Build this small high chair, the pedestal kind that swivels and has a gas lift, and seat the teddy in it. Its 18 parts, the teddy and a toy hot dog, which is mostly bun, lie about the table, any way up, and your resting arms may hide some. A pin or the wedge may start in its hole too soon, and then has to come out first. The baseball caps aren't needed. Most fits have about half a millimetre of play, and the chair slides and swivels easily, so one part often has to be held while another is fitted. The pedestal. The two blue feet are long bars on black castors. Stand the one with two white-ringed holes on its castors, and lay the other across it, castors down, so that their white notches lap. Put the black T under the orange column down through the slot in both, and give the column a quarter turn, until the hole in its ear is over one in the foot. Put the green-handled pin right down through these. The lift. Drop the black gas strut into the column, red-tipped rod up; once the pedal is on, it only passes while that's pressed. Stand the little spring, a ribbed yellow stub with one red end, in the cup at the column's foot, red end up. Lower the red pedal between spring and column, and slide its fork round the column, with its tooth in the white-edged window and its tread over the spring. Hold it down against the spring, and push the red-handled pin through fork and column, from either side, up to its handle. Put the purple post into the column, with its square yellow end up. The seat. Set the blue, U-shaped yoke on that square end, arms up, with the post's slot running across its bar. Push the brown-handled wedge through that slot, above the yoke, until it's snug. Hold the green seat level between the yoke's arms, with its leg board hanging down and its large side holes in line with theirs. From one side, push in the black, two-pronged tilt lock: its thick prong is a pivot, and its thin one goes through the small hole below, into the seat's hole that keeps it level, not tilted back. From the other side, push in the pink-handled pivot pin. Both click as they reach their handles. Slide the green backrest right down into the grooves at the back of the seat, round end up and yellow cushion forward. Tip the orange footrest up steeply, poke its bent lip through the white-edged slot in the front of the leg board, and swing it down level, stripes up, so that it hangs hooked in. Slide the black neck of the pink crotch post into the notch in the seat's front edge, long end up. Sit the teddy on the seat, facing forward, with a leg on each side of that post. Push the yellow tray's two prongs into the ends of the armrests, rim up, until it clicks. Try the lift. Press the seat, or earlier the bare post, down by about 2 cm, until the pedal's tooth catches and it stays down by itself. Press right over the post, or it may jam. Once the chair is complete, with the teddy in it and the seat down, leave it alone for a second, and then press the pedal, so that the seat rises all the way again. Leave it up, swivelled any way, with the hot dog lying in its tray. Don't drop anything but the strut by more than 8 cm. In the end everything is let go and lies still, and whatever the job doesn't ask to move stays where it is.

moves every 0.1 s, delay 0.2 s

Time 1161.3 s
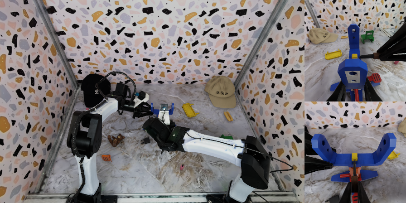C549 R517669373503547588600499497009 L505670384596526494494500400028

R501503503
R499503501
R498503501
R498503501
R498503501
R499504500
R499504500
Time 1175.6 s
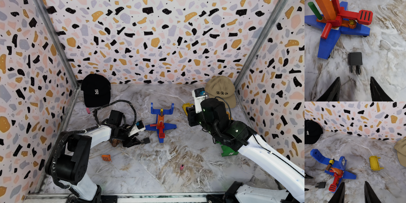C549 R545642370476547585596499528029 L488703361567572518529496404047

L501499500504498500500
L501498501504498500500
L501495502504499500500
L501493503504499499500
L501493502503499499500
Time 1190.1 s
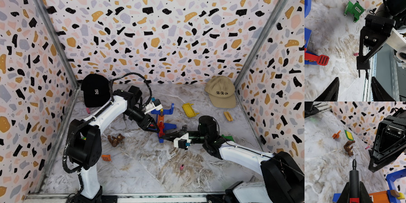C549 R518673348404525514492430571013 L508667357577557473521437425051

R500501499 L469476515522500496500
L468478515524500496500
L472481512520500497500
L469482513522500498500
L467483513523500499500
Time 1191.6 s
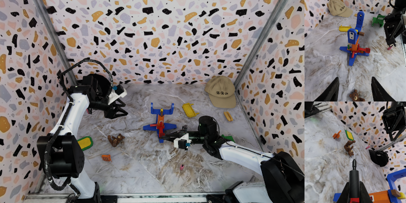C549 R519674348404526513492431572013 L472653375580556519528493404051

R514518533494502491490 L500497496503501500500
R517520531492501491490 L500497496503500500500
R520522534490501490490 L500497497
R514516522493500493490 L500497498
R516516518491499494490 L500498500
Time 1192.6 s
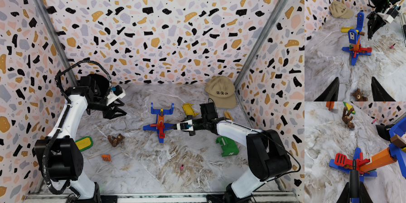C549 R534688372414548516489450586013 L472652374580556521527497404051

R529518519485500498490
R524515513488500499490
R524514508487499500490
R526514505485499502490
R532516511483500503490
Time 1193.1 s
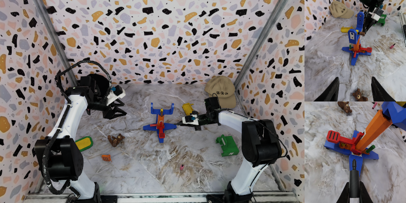C549 R544693379417554513490462592013 L472652374580556521527497404051

R525513506486500503490
R526513501485500504490
R526511498484500506490
R528512502483501507490
R526511500484502507490
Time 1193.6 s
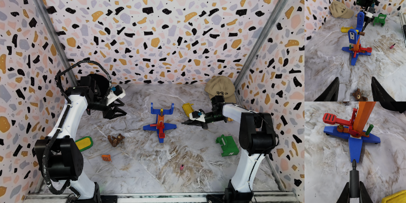C549 R557699385417556507493477597013 L472652374580556521527497404051

R520510496485502507490
R514508495487501507490
R511508496489502507490
R509507496490502507490
R509506497491502507490
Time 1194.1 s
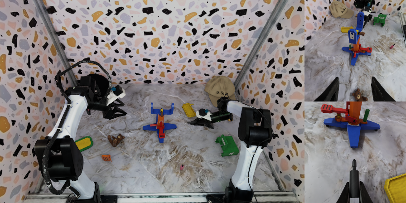C549 R565703386416554504497488599013 L472652374580556521528497404051

R508505499492502506490
R506505499492501506490
R506504498492501506490
R506505498492502506490
R505504497493502506490
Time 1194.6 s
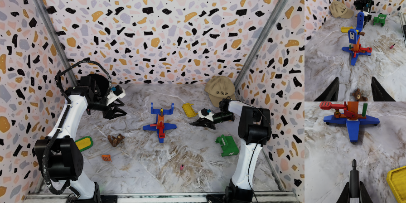C549 R569705387415553503499493600013 L472652374580556521528497404051

R503502496493502506490
R500501497494501506490
R499500497495501506490
R499500497495501506490
R499501497495501505490
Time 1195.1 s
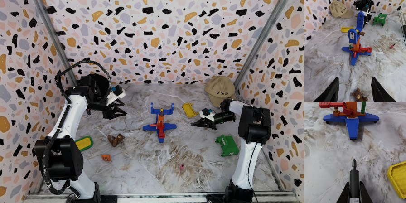C549 R570706386415552502500496600013 L472652374580556521528497404051

R500501497496500504490
R500500498497500503490
R500498499
hold
hold
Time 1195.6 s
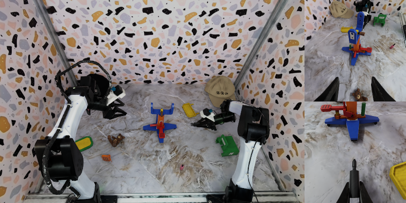C549 R570706386412548501501500600013 L472652374580556521528497404051

hold
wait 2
R500506501
R500510500
R500512500
R500511501
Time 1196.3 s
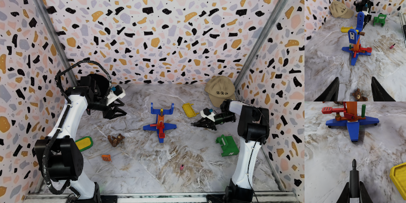C549 R570707386412548500501501600013 L472652374580556521528497404051

R501511501
R500512501
R500513500
R500513500
R500511499
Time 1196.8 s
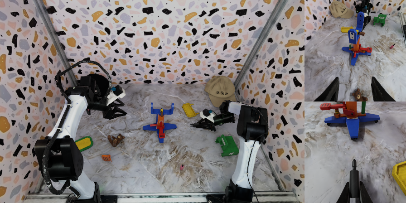C549 R570709386412548500501501600013 L472652374580556521528497404051

R500509498
R500507498
R500506498
R500506498
R500505498
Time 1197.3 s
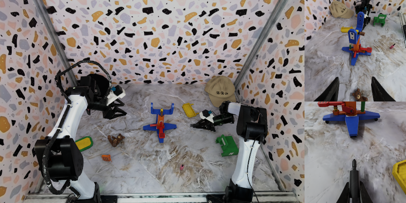C549 R570711386412548501501500600013 L472652374580556521528497404051

R500504499
R500502500
hold
hold
hold
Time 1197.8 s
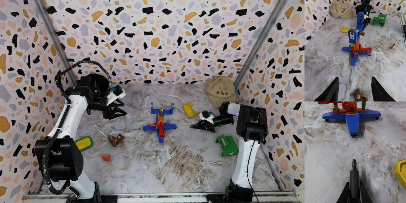C549 R570712386412548501501499600013 L472652374580556521528497404052

hold
R499500499500499500521
R498500498500498500521
R508495499500499500516
R519489499
R519484496493502495500
R515482492486503489500
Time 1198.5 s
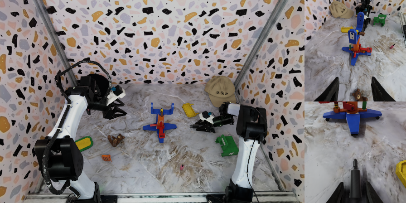C549 R571712386412547500500500600033 L472652374580556521527497404052

R507482486481504485500
R504476487480505482500
R504470489482507481500
R505470489483509480500
R507472488483511480495
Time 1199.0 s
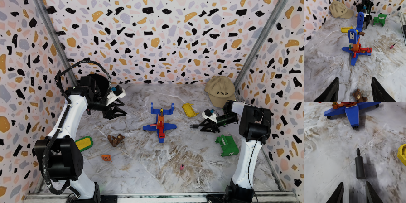C549 R576709382418558496508519598033 L472652374580556521527497404052

R509475486483512480495
R509477484483513480500
R510478482483514479500
R510478481484515479500
R510478481485516479500
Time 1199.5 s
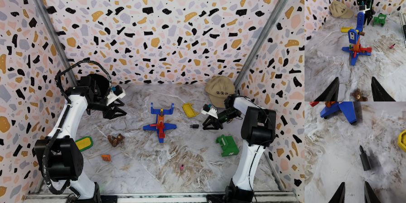C549 R578703379431572493527534590028 L472652374580556521527497404052

R511478482487517479500
R512478482488517479500
R513478483490518479500
R514479483491518479500
R515479483492519479500
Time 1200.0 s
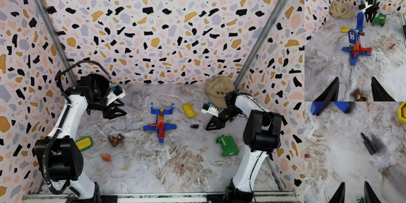C549 R581698374447584491551540576028 L472652374580556521527497404052

R515479483493520479500
R516480483495521479500
R516480483496521480500
R517480484497522480500
R517481486498522480500
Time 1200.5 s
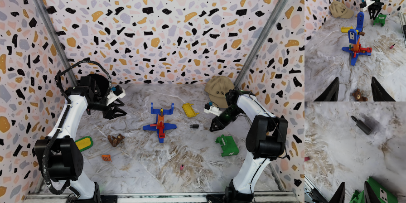C549 R586693368466594492577532555028 L472652374580556521527497404052

R518482486500522480500
R518483486501522480500
R519485486503523480500
R519487488504522481500
R515489493505517485500
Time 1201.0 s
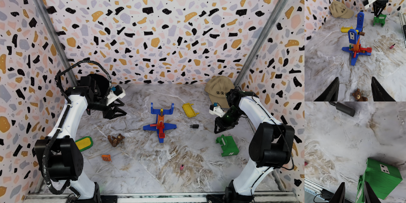C549 R591690363482598494592519534028 L472652374580556521527497404052

R513493499506512488500
R510497501506509490500
R509499501507507491500
R508498503508506492500
R507496504509505492500
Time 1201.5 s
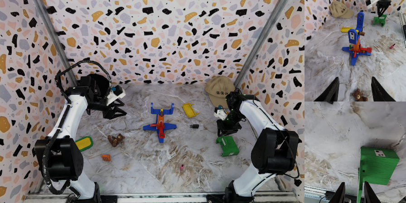C549 R594691358492599493598509518028 L472652374580556521527497404052

R507496505509505492500
R506494506508504493500
R506492508508502494500
R505490509508501495500
R505490508508501496500
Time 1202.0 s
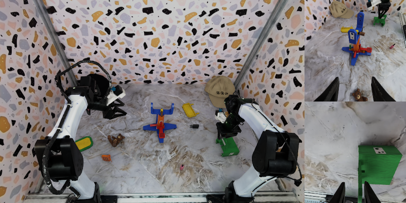C549 R595693357495600495599505513028 L472652374580556521527497404052

R504490507507500496500
R504490507507500496500
R504491506506500496500
R502495504504500498500
R502498503
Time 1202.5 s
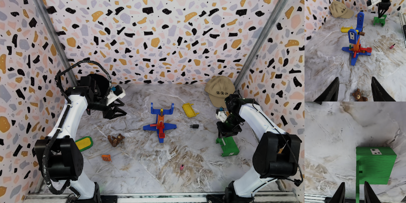C549 R596691359498600500599502513028 L472652374580556521527497404052

hold
hold
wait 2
R501510500
R503518500
R502518500
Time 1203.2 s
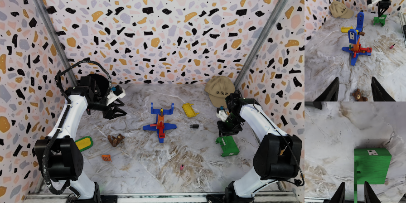C549 R596691360499600502599500513028 L472652374580556521527496404052

R502518500
R501517502
R501519500
R502517500
R502513501
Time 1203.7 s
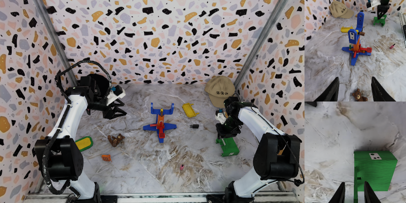C549 R596697359499600502599500513028 L472652374580556521527496404052

R502513501
R501514500
R501516498
R501516497
R501513498
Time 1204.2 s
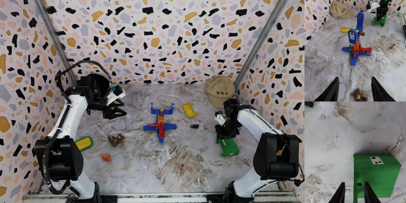C549 R596700359499600504599500513028 L472652374580556521527496404052

R501510498
R501508499
R501508498
R501508497497500500500
R501508497497500500500
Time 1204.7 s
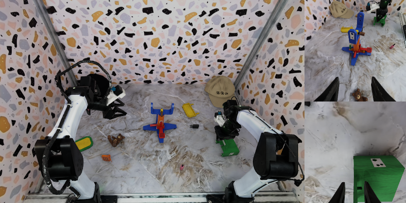C549 R596701360499600504599500513028 L472652374580556521527496404052

R501507497
R501504498
hold
hold
hold
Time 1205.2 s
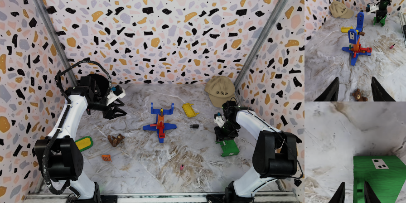C549 R596703359499600502599500513028 L472652374580556521527496404052

hold
R500500500500500500471
R500500500500500500471
R500500500500500500490
hold
hold
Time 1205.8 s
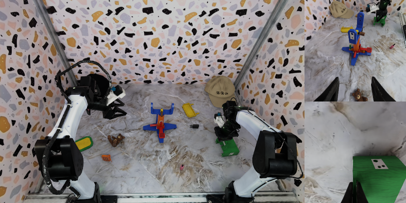C549 R597703359500600502599500513005 L472652374580556521527496404052

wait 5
R500488499 L510500490498494504510
R500475498 L519500480496488507510
R499461499504501500496 L525495472499485507505
R498448502510501499496 L522487474504482506500
R496442502514501499496 L517487481507479504500
R493440502517502499496 L514490485507478499500
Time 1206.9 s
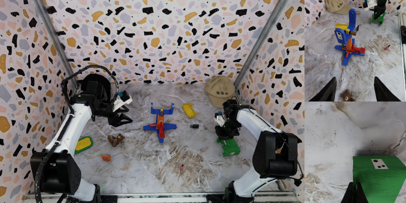C549 R597698359500600503599500513005 L481653362576560523534493406061

R491442502519503499496 L513490487507477495500
R490447502518503499496 L510488491508477492500
R487447503520504500496 L510484493508478488500
R485446506522505501496 L509482493509478484500
R486454507520505501496 L505482499508481485500
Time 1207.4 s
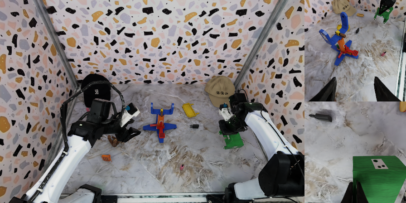C549 R593678359501597525599496511005 L489652346573555540551494414061

R482454509522506503496 L504480500508482482500
R479453512524507504496 L504478501509482480500
R482459513522506504496 L503482503508485483500
R479457516525506507496 L506483500509489483500
R476455519526507509496 L509483501510491481500
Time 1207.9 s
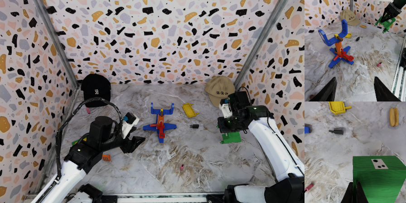C549 R586668360499591541600497508005 L492653339576542549559487420061

R478461517523506508496 L507488503508492485500
R474461516523506511496 L503483506508493489500
R471461517524506514496 L498475512508492491500
R475466515521505512496 L497477512508493493500
R471464514522505515496 L497481510507494495500
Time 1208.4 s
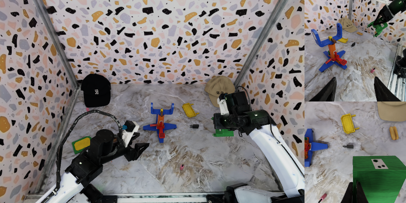C549 R575658363493580559600506504005 L495653336579531553560481422061

R468462515522506517496 L497483509507495496500
R472465512520505516496 L497486508506496497500
R469462512520504519496 L498489505505497497500
R466461511521505521496 L499493503503498498500
R471464510519504518496 L499497501
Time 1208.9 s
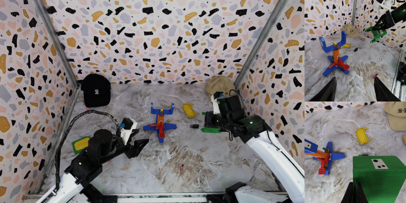C549 R565654365485571569598518504005 L494649338578526557562483423061

R466462507518503521496
R465459507518504524496 L500503499
R471461506517504522496 L501503499
R466461502516502525496 L501503499
R465459501516502527496 L500503500
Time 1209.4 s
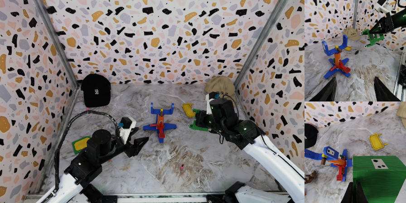C549 R551650366473560575594534507005 L494648339577523559563483424061

R471461501514502524496 L500502500
R467460498513501526496
R465459496513501529496
R472462496512502525496
R469462492511500527496
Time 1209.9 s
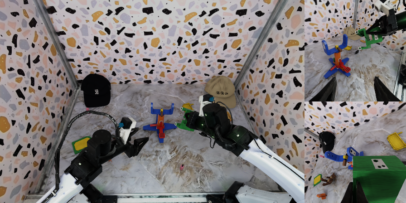C549 R539648364461548578585552510005 L494648339577524559563483424061

R468459491510501530496
R476461493509501526496
R475462490508500527496
R477462491507500527496
R477465489507500527496
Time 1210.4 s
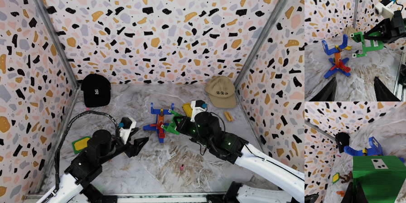C549 R527646359450538578573567514005 L494648339577524559563483424061

R483465491507500522496
R488468494507500520496
R491470495506500518496
R490474493506499517496
R490473493506499516496
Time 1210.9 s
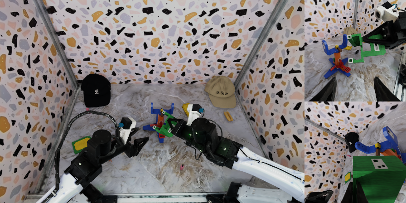C549 R520646356444530577562577515005 L494648339577524559563483424061

R491471494506500515496
R492471494506500515496
R492472495506500514496
R493475495506500514496
R495475496505500513496
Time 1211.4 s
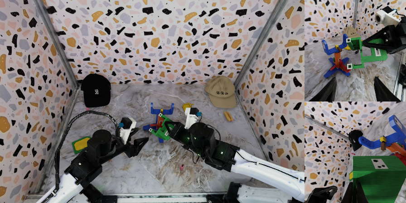C549 R517647353440527575557581516005 L494648339577524559563483424061

R496473498505500512496
R497472499505501511496
R498471500506501511496
R498472499506501510496
R498472500505501510496
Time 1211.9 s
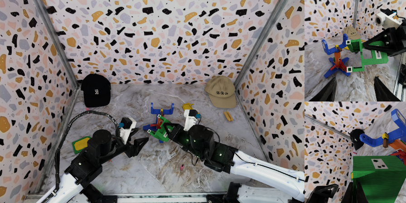C549 R516648352439526575555582517005 L494648339577524559563483424061

R499476499505500509496
R500479500504500507496
R500483500503500506496
R500489500502500503496
R500494500
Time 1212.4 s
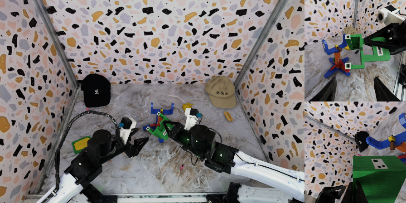C549 R516642352438518576549585520005 L494648339577524559563483424061

R500497500
R500497500
R500497499
R500498499
R500498500
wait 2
